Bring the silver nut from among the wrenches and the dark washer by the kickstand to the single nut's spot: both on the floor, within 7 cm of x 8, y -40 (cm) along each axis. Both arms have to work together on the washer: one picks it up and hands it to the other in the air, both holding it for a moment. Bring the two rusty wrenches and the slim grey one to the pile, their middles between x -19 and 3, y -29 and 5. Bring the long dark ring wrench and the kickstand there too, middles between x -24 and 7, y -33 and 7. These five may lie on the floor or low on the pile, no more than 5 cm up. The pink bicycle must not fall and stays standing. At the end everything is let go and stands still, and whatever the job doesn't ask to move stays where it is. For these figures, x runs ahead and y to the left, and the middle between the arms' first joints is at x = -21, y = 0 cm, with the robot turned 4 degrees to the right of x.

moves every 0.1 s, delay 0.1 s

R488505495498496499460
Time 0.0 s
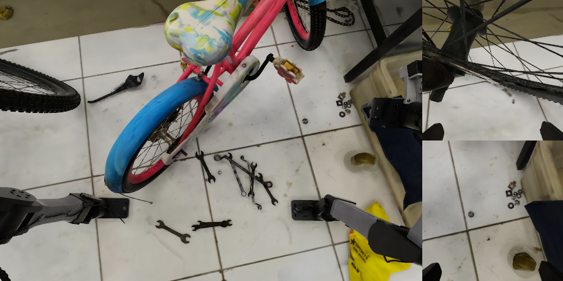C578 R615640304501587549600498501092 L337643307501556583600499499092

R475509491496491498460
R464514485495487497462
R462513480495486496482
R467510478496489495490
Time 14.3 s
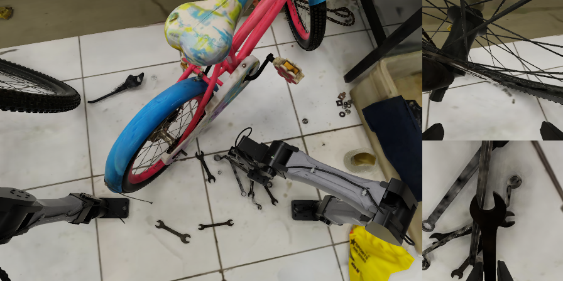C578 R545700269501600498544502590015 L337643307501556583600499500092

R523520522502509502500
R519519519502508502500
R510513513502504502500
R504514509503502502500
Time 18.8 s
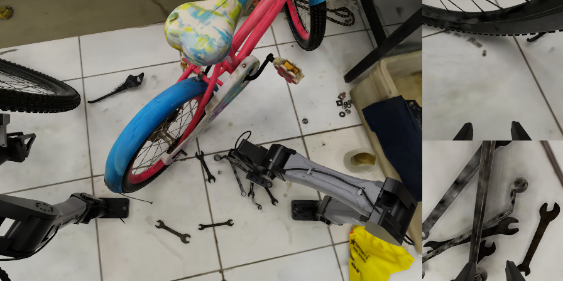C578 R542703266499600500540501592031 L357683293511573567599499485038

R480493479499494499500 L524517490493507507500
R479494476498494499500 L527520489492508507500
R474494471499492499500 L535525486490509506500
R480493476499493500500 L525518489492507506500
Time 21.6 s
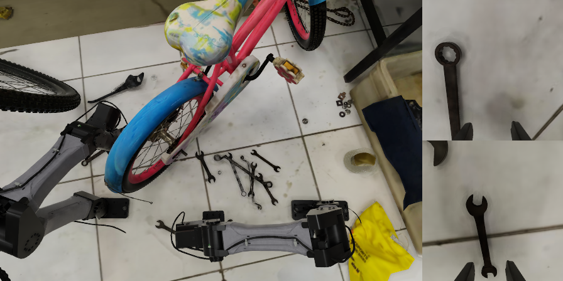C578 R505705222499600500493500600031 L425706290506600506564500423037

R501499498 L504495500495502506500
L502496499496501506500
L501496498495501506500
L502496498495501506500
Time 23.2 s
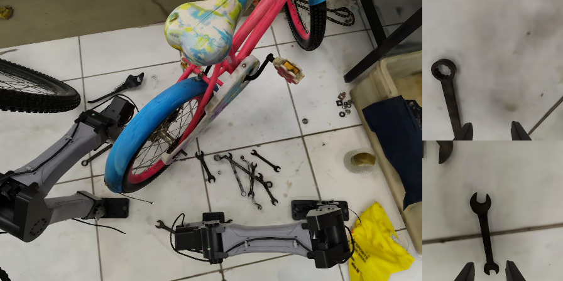C578 R506705222500600500493500600031 L429705291499600499560500420037

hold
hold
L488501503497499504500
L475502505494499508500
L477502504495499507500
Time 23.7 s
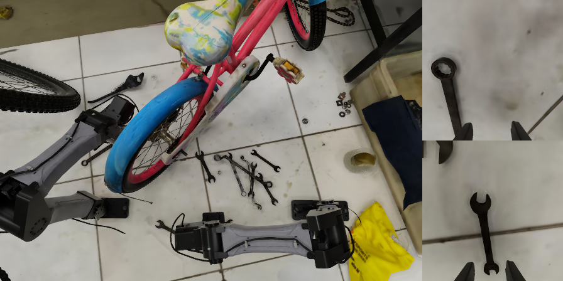C578 R506705222500600500493500600031 L428704292497600498561500420037

L471502501493500509500
L472500497492502510500
L471500498491502511500
L474500497492502509500
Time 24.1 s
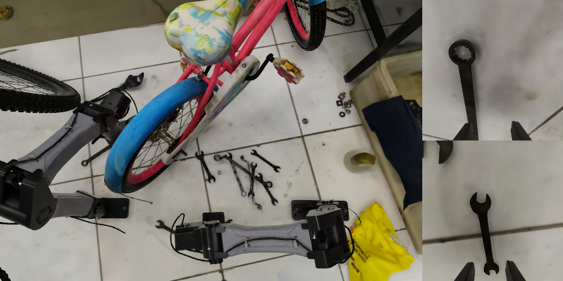C578 R506705222500600500493500600031 L421705294489599493562501422037

L477499495493502508500
L480499495494502506500
L482499495494501506500
L483500496494501505500
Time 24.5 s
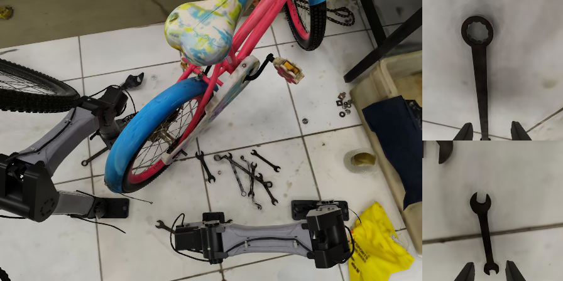C578 R506705222500600500493500600031 L416704294482598488561502421037

L483500496494501505500
L484500496494501505500
L484500495494501504500
L488500495495501503500
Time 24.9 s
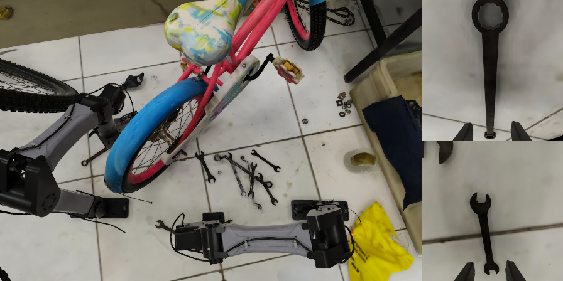C578 R506705222500600500493500600031 L413704295478596485561502421037

L490500494496501502500
L493500494497501502500
L494500495497501501500
L494500495497501501500
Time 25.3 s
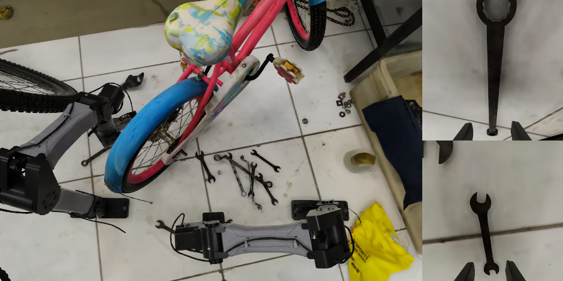C578 R506705222500600500493500600031 L411704295476596484561502421037

L495500495497501501500
L495500495
L497501496
L498501497
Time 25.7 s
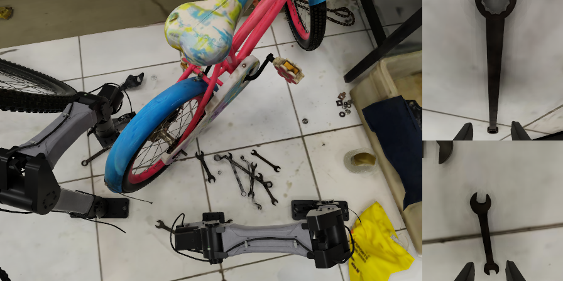C578 R506705222500600500493500600031 L410704294476596483561501421037

L499501498
L499501498
L500501498
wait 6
R502507499500496501500 L500510499
R503512498500493501500 L499518498
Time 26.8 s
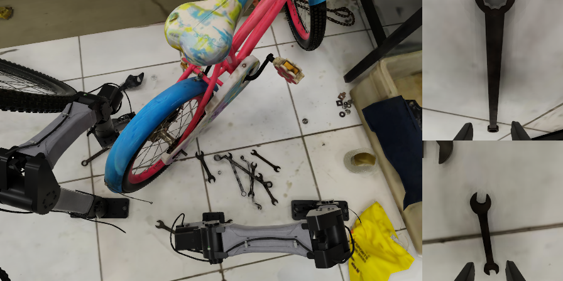C578 R505705221500600500493500600031 L410704293475595482560501420037

R504514498500492500500 L500521499
R507518499500492499500 L501520505
R507518499500493499500 L502516510505500499500
R508520500500494498500 L502514511506501499500
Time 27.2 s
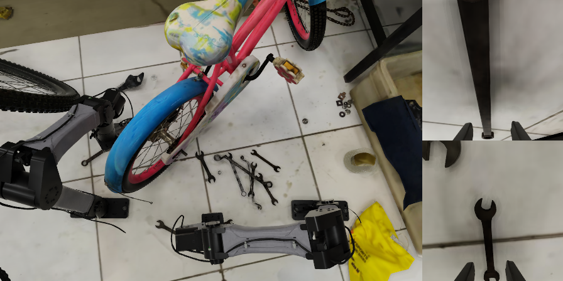C578 R505707221498600499487500599031 L409709291474594478560498420037

R507519500500495498500 L502513510505501499500
R507516500500496498500 L502509510505500499500
R507517500500497498500 L502509510504500499500
R508517500500497497500 L502509509504500499500
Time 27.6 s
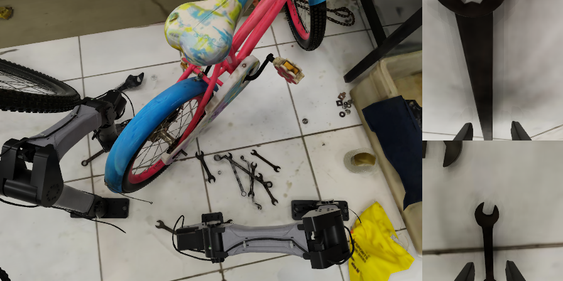C578 R505710221497600499484500599031 L409712291474594479560499420037

R508516500500497497500 L502508508504500499500
R509516500500498497500 L502507507504500499500
R509515500500498497500 L502507507504500499500
R509514501500498497500 L502506507504500499500
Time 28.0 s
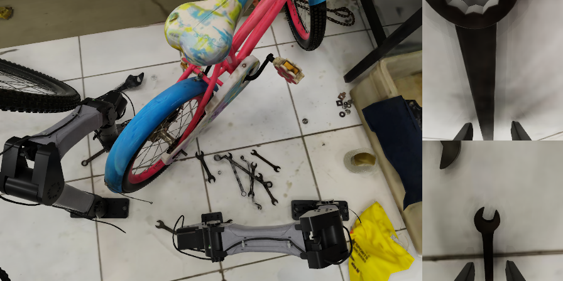C578 R505712220497600499484500599031 L409713291474594479560499420037

R509512501500498497500 L502505507504500499500
R509511501500498497500 L502504507504500499500
R510510501500498496500 L502504507504500499500
R510510501501498496500 L502504507504500499500
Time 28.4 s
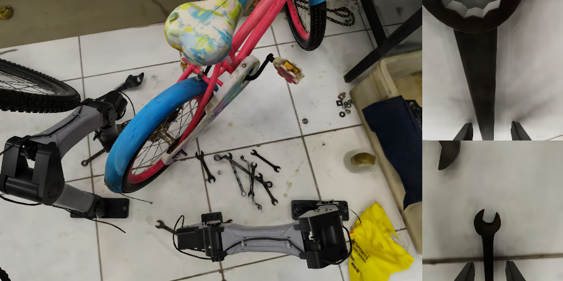C578 R504713220496600499483500599031 L409714291474594479560499420037

R510510501501498496500 L502504507504500499500
R509509501500499497500 L502503507504500499500
R506505501 L502503507503500499500
R502502500 L502503507503500499500
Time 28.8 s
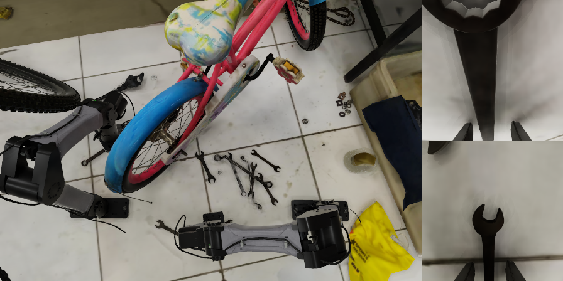C578 R507715221500600499482500598031 L409714291474594479560499420037

L502503507503500499500
L502503507503500499500
L502503507503500499500
L502503507503500499500
R501501501500500500469 L502503507503500499462
R501501500500500500469 L502503507503500499462
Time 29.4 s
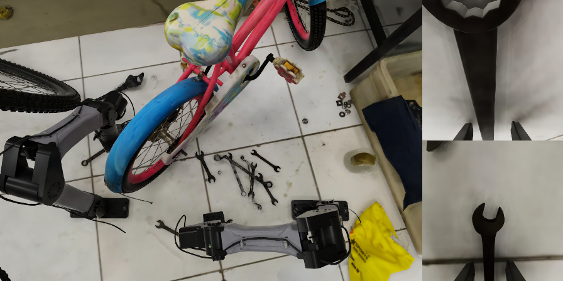C578 R507715221499600500482500598013 L409714291474594479560499420016

R501501500500500500486 L502504507504500499484
R501501499500500499487 L502504508504500499488
R501501499500500499487 L502504508504500499488
L502503507504500499488
R501493499 L501496507504500499490
R501486499 L502488507504500499490
R501478499 L502481508504500499490
R501471499 L502474508504500499490
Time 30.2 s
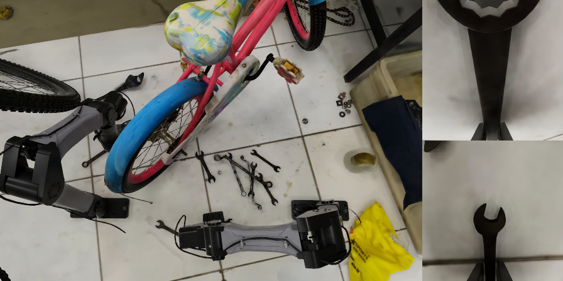C578 R507715221500600500482500598014 L409714291474594479560499420013

R500472499 L502475508504500499490
R498475499 L501476506503500499490
R498478499 L500480501
R497479498 L500482500
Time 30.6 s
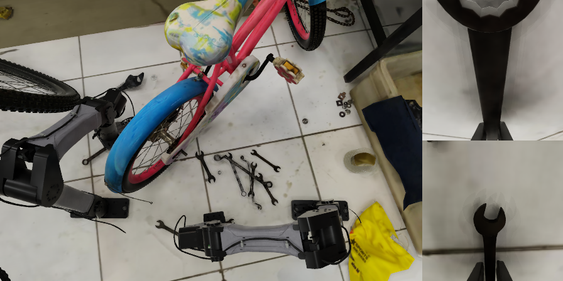C578 R508713221502600501482500598014 L410712293475595481560500420013

R496479498499500503490 L500483500
R495479498499501503490 L500483501
R495481498499501504490 L500485501
R496484498499501503490 L500490500
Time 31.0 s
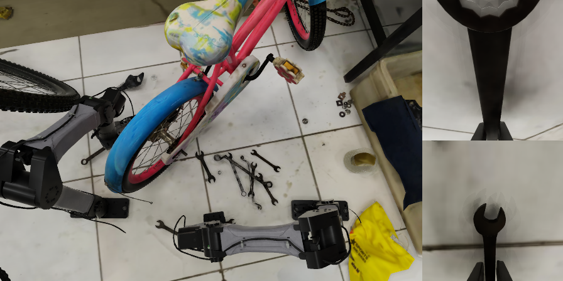C578 R507711221502600501482500598014 L410708294475595483560501420013

R498489499 L499496498
R499494499 L499500498
hold
hold
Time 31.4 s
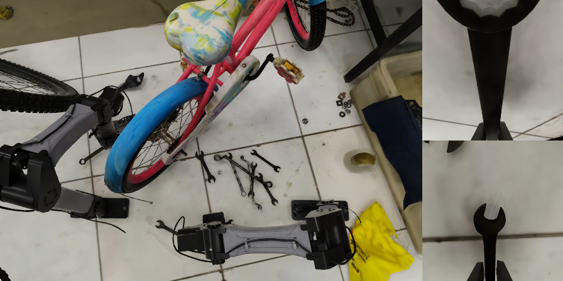C578 R507708221500600500482500598014 L409707293475595482560500420013

hold
hold
hold
hold
hold
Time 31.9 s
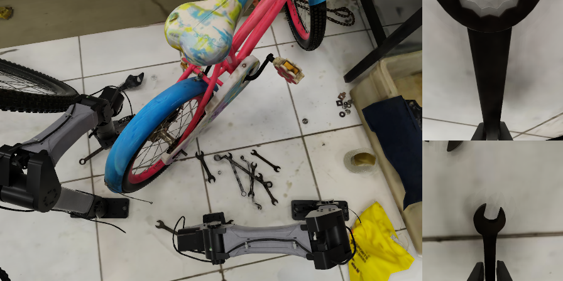C578 R507708221500600500482500598014 L409707293475595482560500420013

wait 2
R505499510500502500490 L507489505503497497490
R510496520500505500490 L514478508505495493490
R516494530500507499490 L520465511508492489490
R520493537500509499490 L524457510509489486490
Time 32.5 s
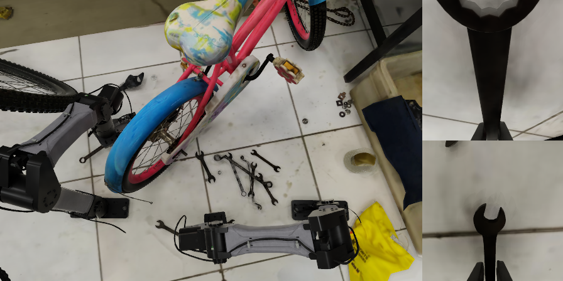C578 R508706222500600500484500599014 L411704295477596485561502421013

R520495536500509498490 L524459506507488486490
R523497535500508497490 L524460503505488485490
R525498534500508497490 L524461502504487485490
R527498534500507496490 L523461502505488485490
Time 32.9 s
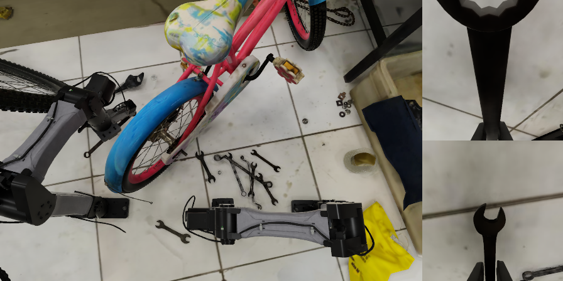C578 R514703234499600499497501600014 L417691299492599493568501427013

R529497535500507496490 L523458503506487484490
R529497535499507496490 L522456504507487483490
R529498533499507496490 L521458504507488483490
R531499533499507496490 L521457505507488482490
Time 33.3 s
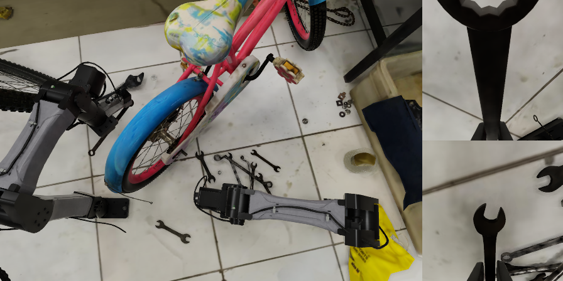C578 R521700246499600499509501600014 L422678301505600501575497434013

R532499532499507496490 L521456505507488481490
R532500530499506496490 L520457506507488482490
R532501530499506496490 L520455507508489481490
R533503530499507496490 L520453507508489481490
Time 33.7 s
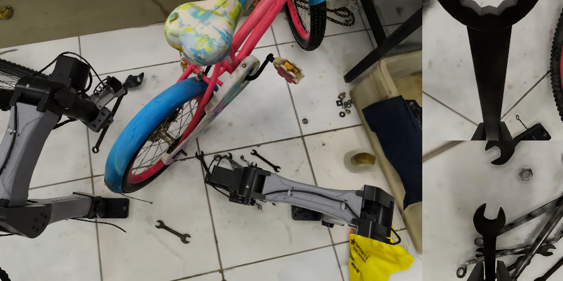C578 R528697256498600499519501598014 L425666303517598509581491442013

R532504528499506496490 L519454507508489481490
R533507529499507496490 L519452508509489481490
R534509529499507497490 L519450508510489480490
R533511527499506497490 L518452508510490480490
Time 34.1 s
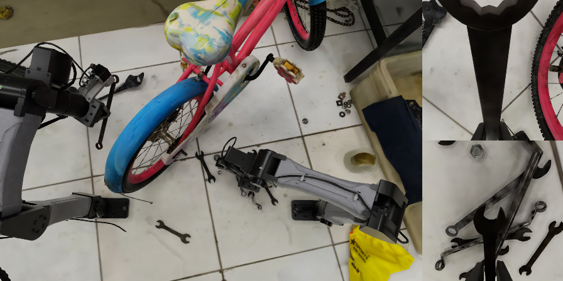C578 R537697265499600499530501595014 L428654304528594518585484450013

R532512527500507498490 L516450509510490480490
R529514528500507499490 L516448509510491479490
R527514528501506500490 L516449510510492480490
R526515529501506500490 L516449510510492479490
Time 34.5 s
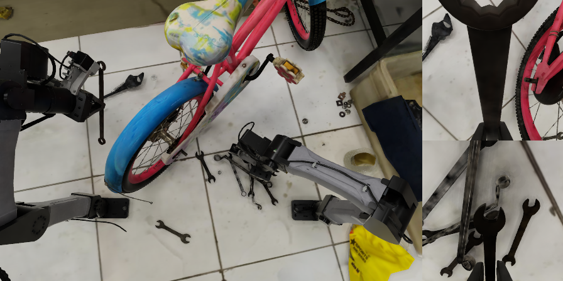C578 R547699272501600498540502592014 L429643305537589527587477456013

R526515529502506501490 L515448510510492479490
R525515527502506501490 L514450510510492479490
R523517524502505501490 L514448510510492479490
R519518521502504501490 L514447510510493479490
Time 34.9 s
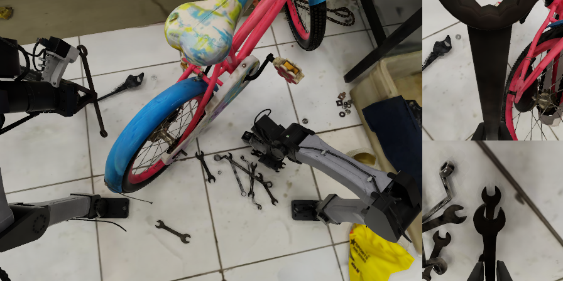C578 R555703280500600498550502587014 L431630306546580538587468463013

R517519519502503500490 L514447510510494479490
R512521514 L514446510510494479490
R509525510 L514448510508494478490
R507528506 L513449510508495478490
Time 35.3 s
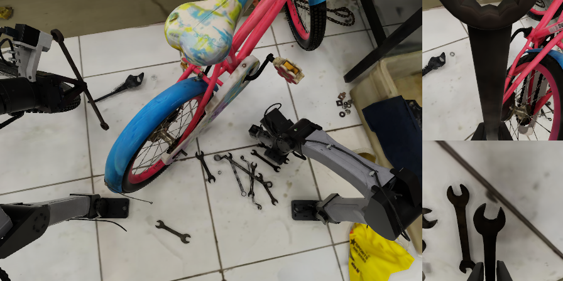C578 R560706285498600500554501584014 L432615306553569550585458468013

R506527505 L515448506508495478490
R505526504 L517447503508496478490
R505525504 L519445501508496478490
R506522503 L525448496506498478490
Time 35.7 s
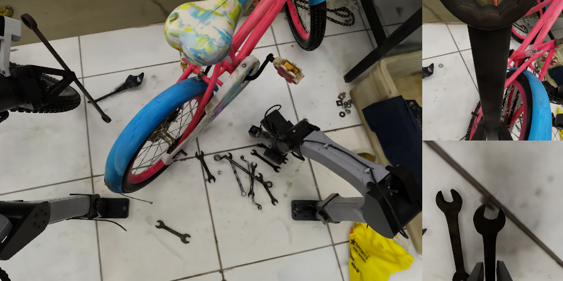C578 R560710286497600501554501584014 L434600304559555559579445473013

R506518502 L530453492504499479490
R507516501 L536457488502500479490
R507515501498500497490 L527467495502500484490
R508515500498500497490 L527477495500499488490
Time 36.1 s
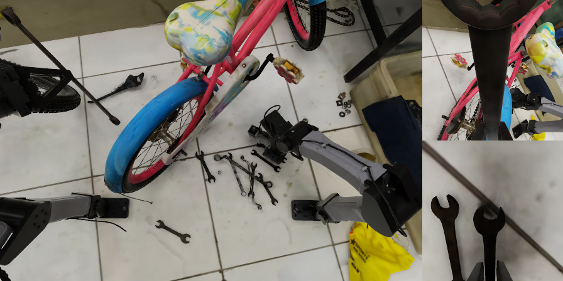C578 R559711286497600502554500584014 L442590297567545559569432474013

R508515500498500497490 L530485494498499491490
R507512499498499497490 L538489487496501492490
R504507500 L527487494499499493490
R501502501 L523491494499498494490
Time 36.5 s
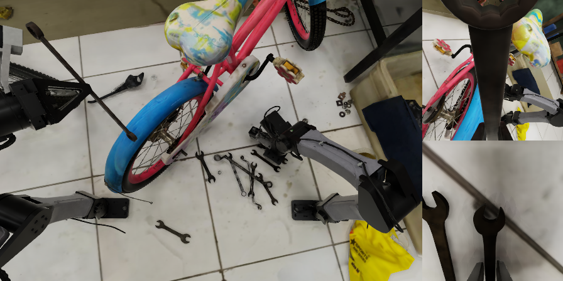C578 R561714286499600499554502584014 L451591290571548552565428477013

L525496493499498496490
L534501487497500498490
L527495492500500496490
L524497495500497497490
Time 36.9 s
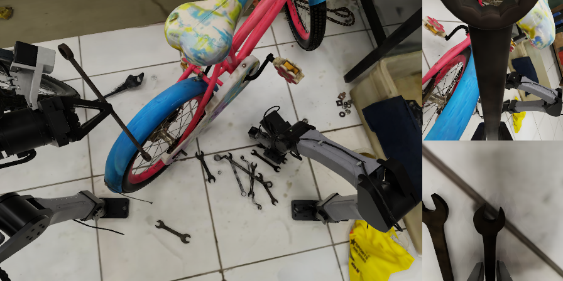C578 R561715286498600499553501585014 L459594283571554545566428481013

L526503495498497498490
L533506488497500499490
L526501493499499497490
L525502494499497497490
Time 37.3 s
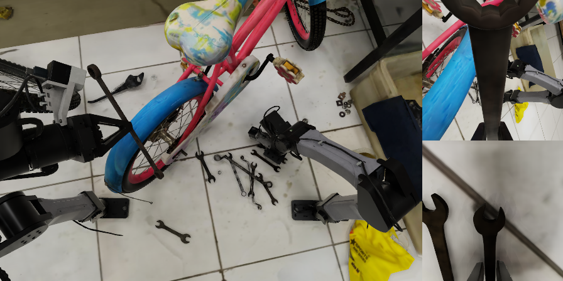C578 R561715286498600499553501585014 L466600277569561539570430484013

L528506493498497498490
L534509486497499498490
L528502493499498496490
L529505494498497496490
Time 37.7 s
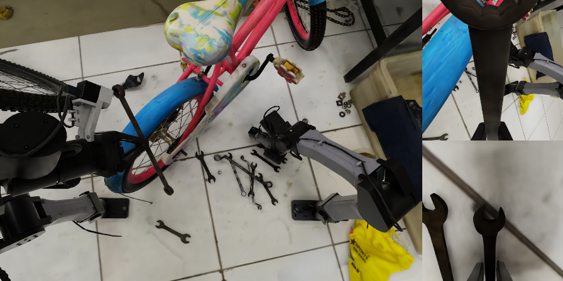C578 R561715286499600499553501585014 L471607270565568533575435487013

L531507492498496496490
L538513486496498498490
L534505492498498495490
L535506494498496495490
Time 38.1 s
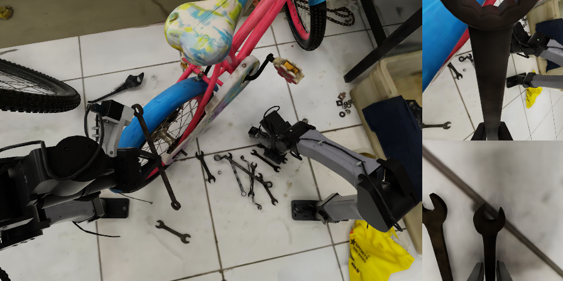C578 R561715286499600500553501585014 L476614262561575526579439490013

L538514493497496497490
L543520486496498498490
L540514492497497497490
L539515492497497496490
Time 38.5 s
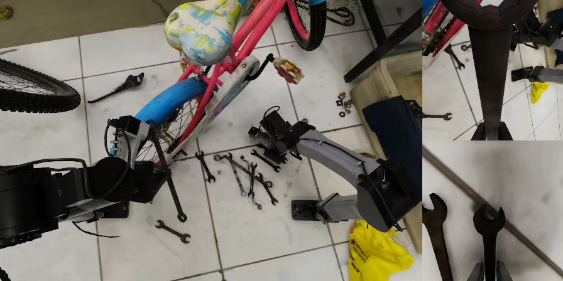C578 R561715286499600500553501585014 L480620257556580522583444493013

L539517490497496496490
L541524484495497498490
L537516488497497496490
L537519490496496497490
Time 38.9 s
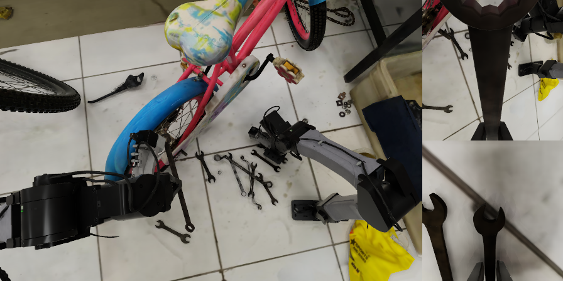C578 R561715286499600500553501585014 L484628252550585518586450497013

L535524488495496498490
L536531484494496499490
L534525487495497498490
L534527486494497498490
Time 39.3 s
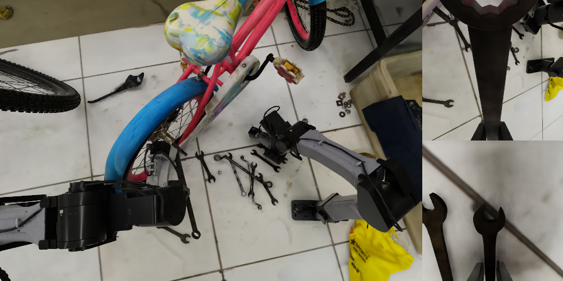C578 R561715286499600499553501585014 L488638247543590513590457502013

L533529484493497498490
L532537479491497500490
L530530482492498499490
L529532482491498499490
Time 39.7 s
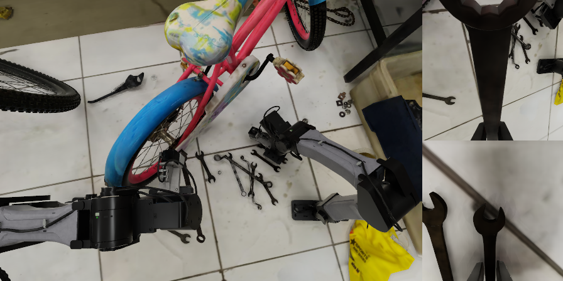C578 R561715286499600499553501585014 L490646244537592511592462506013

L528535482490497499490
L526542478489497501490
L526534480491498500490
L524535481490498500490
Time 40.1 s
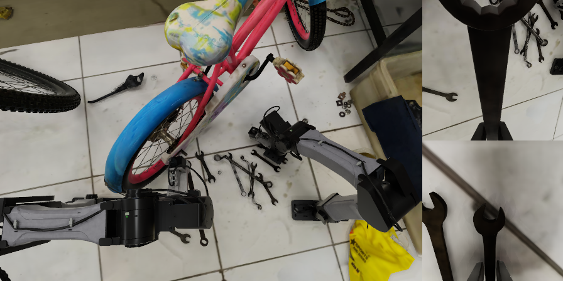C578 R561715286499600499553501585014 L492657240530595505595469511013

L522538482489497500490
L519546481488497502490
L519538483490497501490
L519539484489497500490
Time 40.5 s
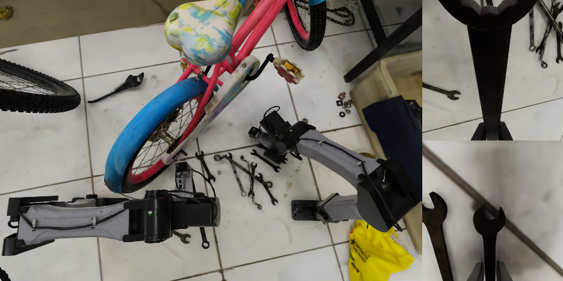C578 R561715286499600499553501585014 L493668237523597499596477516013

L517540484489497500490
L513547484487496502490
L513539487489496501490
L512540488489496501490
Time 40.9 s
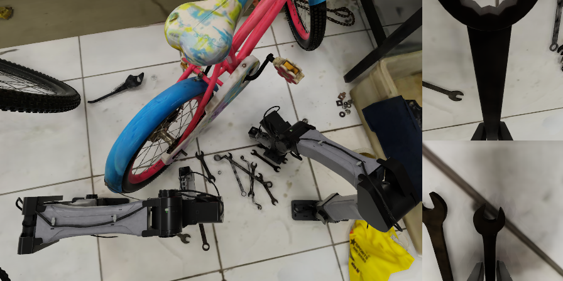C578 R561715286499600499553501585014 L492680234516598491597486521013

L510541490488496501490
L507548491487495503490
L507540492489495503490
L506540492489495502490
